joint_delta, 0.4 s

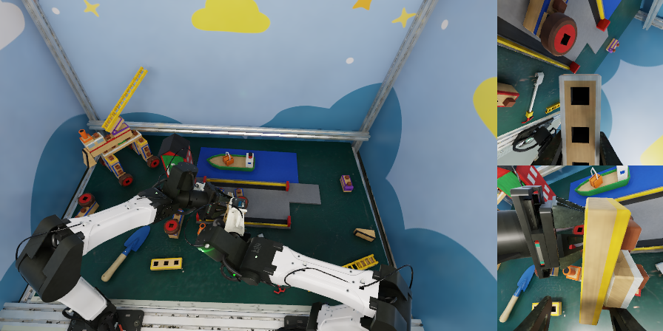R joints 70 76 61 -36 35 63, 212 -17 204, 72 29 -63, 5 -93 -36, 53. L joints -36 94 62 -6 36 -95, 310 -29 172, 20 -85 -49, 57 -31 76, 31. Camera -115 -76 901, 62 -1 -78, 3 -100 3

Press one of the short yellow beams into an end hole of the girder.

R513429563317521550499 L510469411683480517469
